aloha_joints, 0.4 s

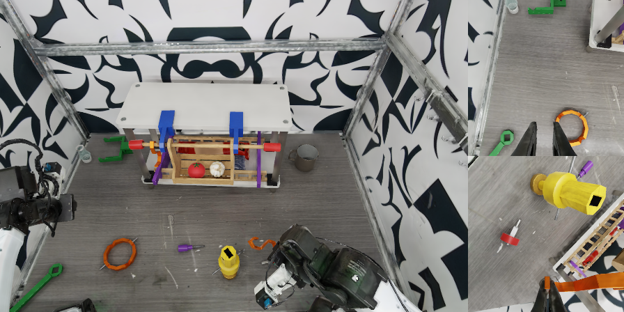R joints 50 40 54 -70 9 -93, 134 -185 207, 48 32 -82, 49 68 55, 4. L joints 16 60 64 -58 7 11, 268 366 223, 57 6 -82, 9 -100 -1, 18. Camera -110 -83 889, 63 0 -77, -1 -100 -1
[0.286, 1.053, 1.114, -1.008, 0.124, 0.187, 0.20, 0.872, 0.701, 0.939, -1.220, 0.165, -1.622, 0.04]

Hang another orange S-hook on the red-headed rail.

[0.286, 1.053, 1.114, -1.008, 0.124, 0.187, 0.19, 0.465, 0.758, 0.909, -0.834, -0.353, -1.739, 0.00]
